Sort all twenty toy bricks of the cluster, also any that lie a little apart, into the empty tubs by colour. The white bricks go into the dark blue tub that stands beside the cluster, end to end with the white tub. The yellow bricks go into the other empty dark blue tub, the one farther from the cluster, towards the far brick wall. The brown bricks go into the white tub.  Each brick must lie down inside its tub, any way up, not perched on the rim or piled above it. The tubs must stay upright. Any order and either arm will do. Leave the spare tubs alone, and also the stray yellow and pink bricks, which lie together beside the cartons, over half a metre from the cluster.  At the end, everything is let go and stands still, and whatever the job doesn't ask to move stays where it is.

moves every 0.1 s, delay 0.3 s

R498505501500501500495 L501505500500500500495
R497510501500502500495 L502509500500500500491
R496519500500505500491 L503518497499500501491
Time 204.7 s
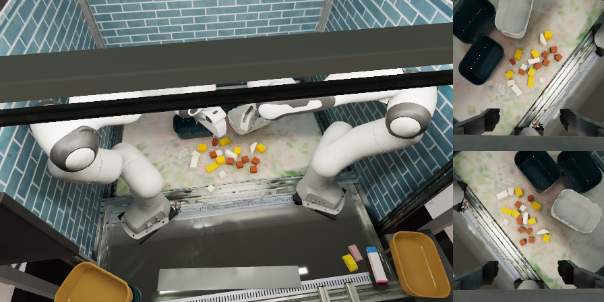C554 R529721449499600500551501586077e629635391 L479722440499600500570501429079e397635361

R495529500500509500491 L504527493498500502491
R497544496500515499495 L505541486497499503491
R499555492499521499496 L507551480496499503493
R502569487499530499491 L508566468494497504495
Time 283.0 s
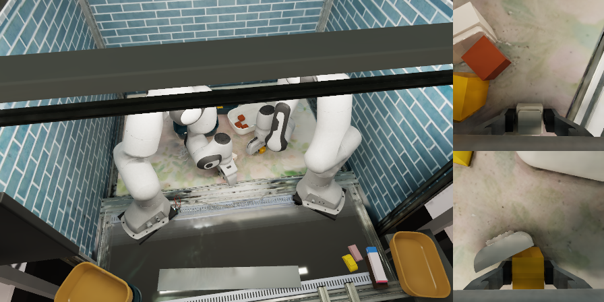C554 R545795469499600500576501565036e574643445 L495797431500600501551501414032e461645410

R501498500 L499498500500500500495
R501498500 L499498500500500500495
R502497499500500500495 L498497499500500500495
R502497499500500500495 L498496499500500500506
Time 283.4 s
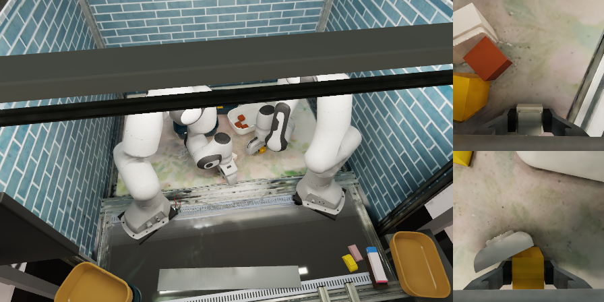C554 R545795469499600500576501565036e574643445 L495797431500600501551501414030e461645410

R504491497500500500491 L496491498
R506486495500500500491 L493486496
R507476493500500500495 L492476495
R508467492500500500495 L490467494
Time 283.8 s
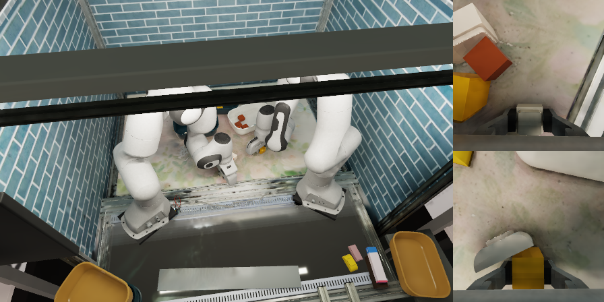C554 R545795469499600500576501565031e575642444 L495797432500600501551501414030e460645410

R508453495500500499495 L488452496
R508442499501500499506 L487440497
R501441516501503498500e529469428 L478439513500503500500
R494444530502506497500e518477438 L469443529500505499500
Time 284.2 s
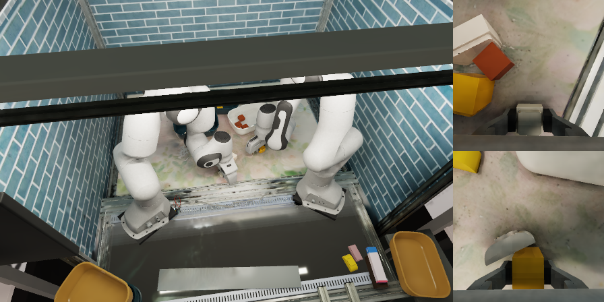C554 R544790468498600499577503564031e580639440 L495792432499600501551501414030e455641407

R480460549502511497500 L455460548499508499500
R465476563501514498500 L447477560499509499500
R457492571498517500500 L441491564499510500500
R455504575496519500500 L440499564498510500500
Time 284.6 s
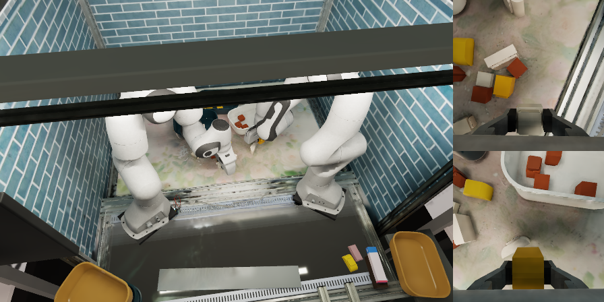C554 R542774476499600501581500559031e587633430 L491776440499600502548502412030e441634401

R454513576495519500500e487533574 L443502563498511500500
R453517575495519500500e483538573 L447502565498511500500
R450517574495519500500 L449504567498511500500
R450514575496518500500 L450506569497511500500
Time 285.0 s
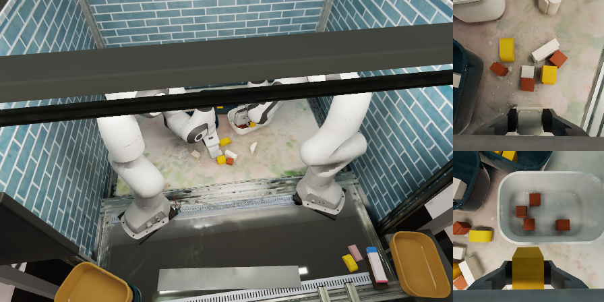C554 R530768498499600504590499543031e586636436 L472773460500600503539503408030e433632403

R448511576496518499500 L451508570497511500500
R446509575497518499500 L452508571497511500500
R447510569498516499500 L455511569497511500500
R450513563498514499500 L458513567497510500500
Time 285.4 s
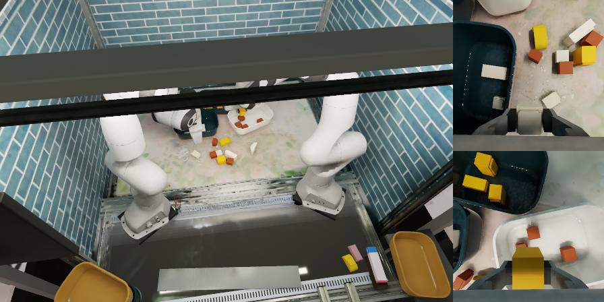C554 R518770520498600502597501524031e581646453 L455772480500600503529503404031e431634410

R461516544498509499500 L471516551497508499500
R472517528498505499500 L484518536497506499500
R481513513498502499500 L497516519497504498500
R488507503 L505512508498503498500
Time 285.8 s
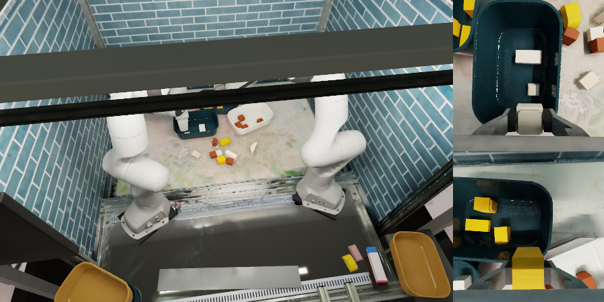C554 R505772540498600502600502508031e575657464 L439773500498600503520503402031e430638420

R491502499 L507507503498502497500
R492498497 L507504501498502497500
R492498496 L506502501499501497500
R492499495 L505502500499501497500
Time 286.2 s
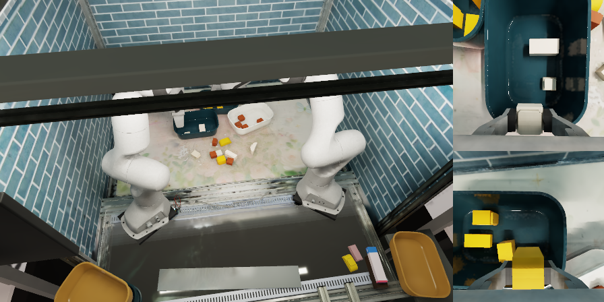C554 R503776544498600501600502505031e572664468 L437776505497600502518502402031e431641425

R493499496 L504502500
R495500497 L502502500
R498501499 L500502501
L499502501
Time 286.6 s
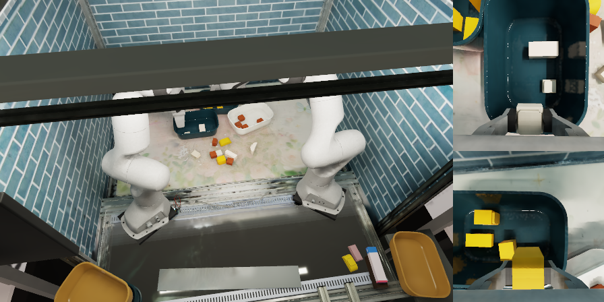C554 R501775543499600501600501506031e571664468 L438776505499600502517502401031e431641426

R501501501
hold
hold
hold
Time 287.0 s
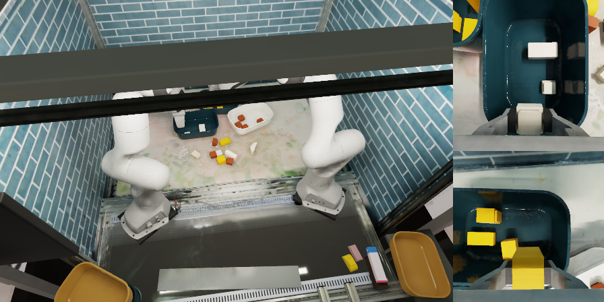C554 R501775543500600501600500506031e571664467 L438777505500600501517501401031e431642426

hold
R497509502 L501509504
R495518506 L502518509
R495527506 L502529508
R496533505 L501536507
R497533504 L500537505
R497530503 L499535503
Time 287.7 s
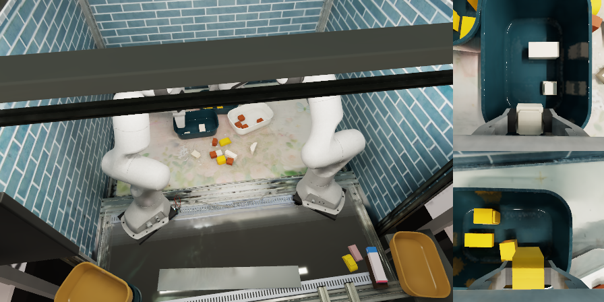C554 R500778544500600500600500505031e570666469 L439780506501600500517500401031e431644429

R497522503 L499526503
R497515503503499501500 L499517502
R497507503503499500500 L499508503
R498503503503499500500 L500502502
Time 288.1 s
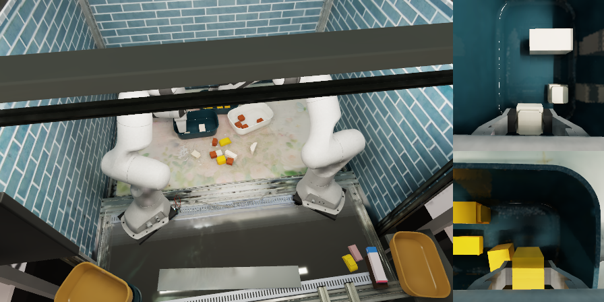C554 R501788544500600497600500505031e569671471 L439790505500600499517499401031e433649435

R499500501503499500514 L499499499501500500514
R500498500503499500513 L499497498501500500514
R501492498503499500509 L498491495501500500511
R503486496503499500500 L498485492
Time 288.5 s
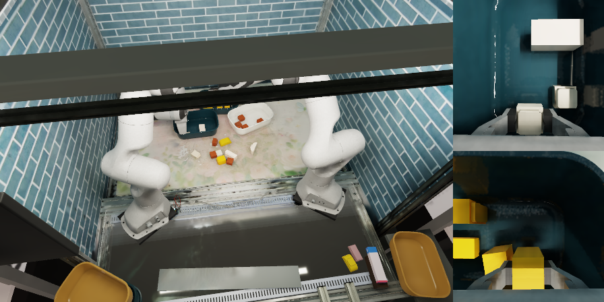C554 R500789544500600498600501505034e568673472 L439792506500600500517500401033e433651437

R501475497503498500500 L498475492
R500464498503498500500 L498466491
R499455488503487499510 L499450487501498501500
R498451476504477498510 L501438483501496501500
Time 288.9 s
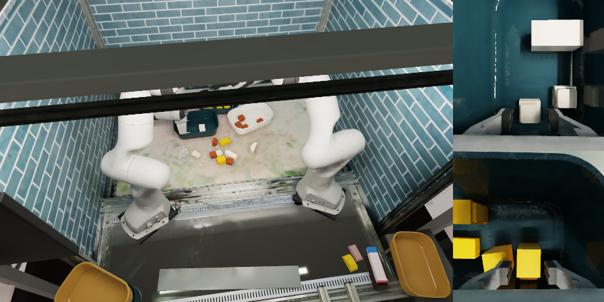C554 R500787544499600498600501505042e568672471 L439791506500600500517500401044e433649436

R499461455505460498506 L509445467501488501521
R502473438507448497500 L518456453501480502521
R506485425509440498500e516451465 L526473433500473502512
R509492419510436500500e518453464 L530486420500469503500
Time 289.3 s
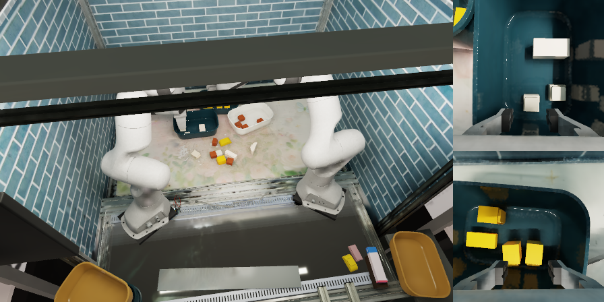C554 R496776542498600501598501522052e569666468 L440779507502600500521500402052e432644429

R512495417511434502500 L531493414500467502500
R513494417511433503500 L530496414502466502500
R513497418510433504500 L527505419503467501500
R513500419509433505500 L525514425503468501500
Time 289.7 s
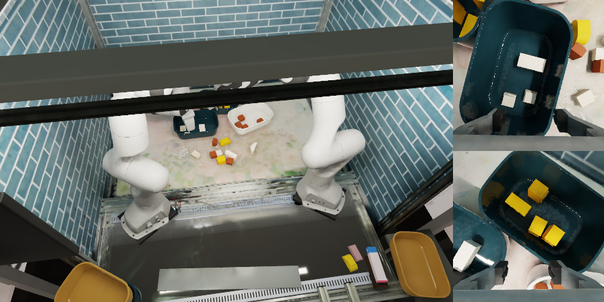C554 R493774522496600507567497574052e572656461 L449774489501600498549498413063e432637417

R513511422508435507500 L517526440503476501500
R512520424506437508500 L510535453503482501500
R514527437504450507500 L503532469502489500500
R513531450502462506500 L497528480502493500500
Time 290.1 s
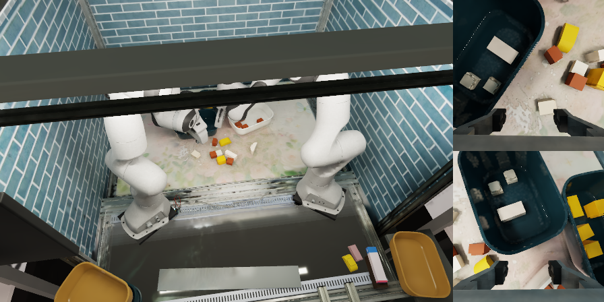C554 R493776500485598509506492599052e575651457 L459778469500600499574499432063e435635411

R510525467501477504500 L496519489501496501500
R507520480501486504500e492508505 L495509494501497500500
R504511488501492503500 L496502497
R502505490501494502500 L498499498502498499500
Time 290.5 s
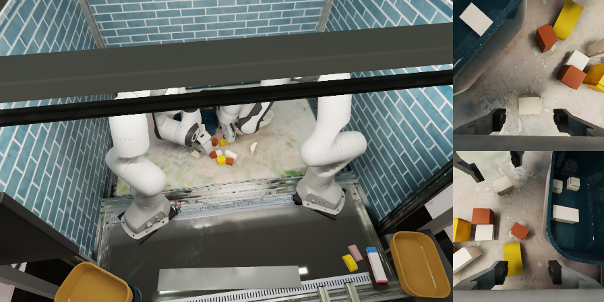C554 R496784485478597504466489593052e576651458 L460787461499600499579500438063e439637414

R501500491501495502500 L499498499
R501499492501495502500 L499498498
R502499493501496502500 L499499497
R502499493501496502500 L498499496
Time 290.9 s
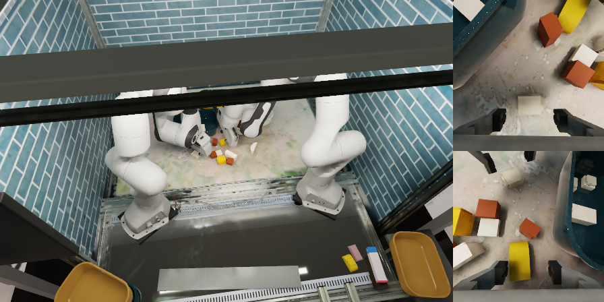C554 R497787483477597503463488592052e575653460 L459788461499600499579500439063e440638416

R503499493501496502500 L498499496
R504500494 L498499496
R504500496 L499499498
R503499498 L500498499
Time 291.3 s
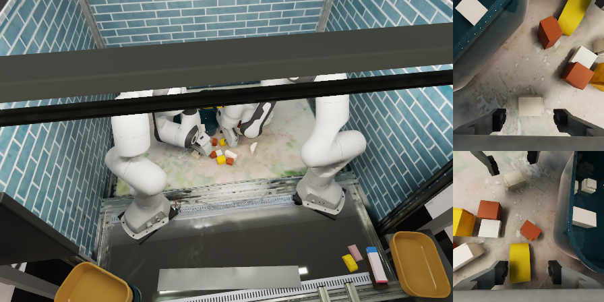C554 R496787483476597503461487591052e575653460 L459788461500600500579500439063e440638416

R501498500 L500498500
R500497500 L500498500
R500497501 L500498500
R500497501 L501498500
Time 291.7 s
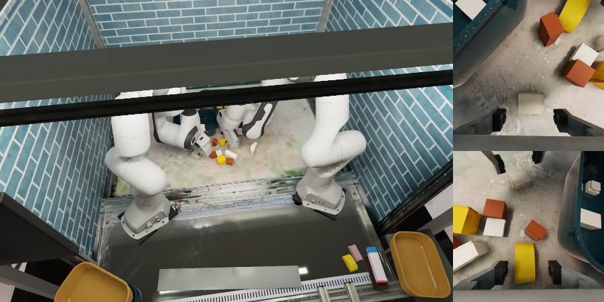C554 R497787481475597503459487590052e575653459 L459788461500600500580500440063e440638416

R500497501 L501498500
L501498500
hold
hold
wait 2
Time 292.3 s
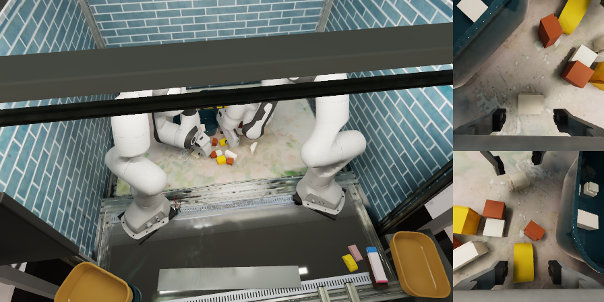C554 R497786482475597503459486590052e575653459 L459787461500600501580500440063e440638416

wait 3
R500505500 L501506501
R499509501 L502511502500499501500
R499514501 L501517502
R498517501 L500523502
R497518500 L500527502
R495519500 L500529503
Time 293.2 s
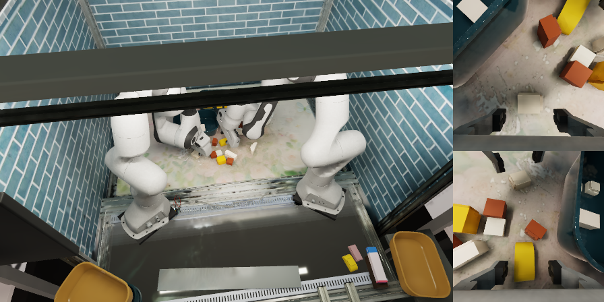C554 R498787482476597504459487590052e574653459 L459788460500600500580500440063e440639416

R494518500498501502500 L500526504
R493517501498501502500 L500523505
R492514502498501502500 L502518507
R492512503498501503500 L502514508
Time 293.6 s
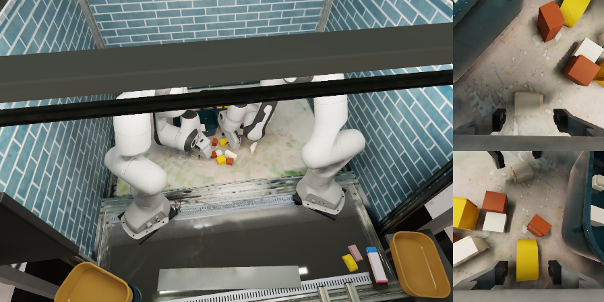C554 R499790481477597504459486590052e572653458 L459792459499600500580501440063e441640419

R491511504499501503500 L503512509
R491510504499501503500 L503511509
R491510504499501503495 L503511508500500500495
R492510502498501502495 L503511508500500500495
